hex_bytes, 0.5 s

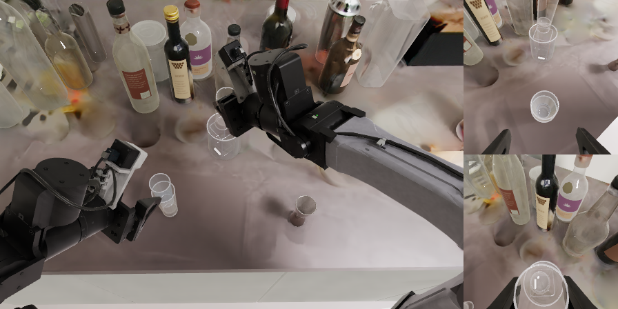R 7 493 404, -50 55 66, 80 -1 61, 45. L -144 521 222, 45 64 63, 82 0 -58, 69. Camera 702, 3 87 50, 100 -3 0

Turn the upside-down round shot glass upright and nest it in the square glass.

78B81585D7D57957D6FFF7898129E98096E1805411
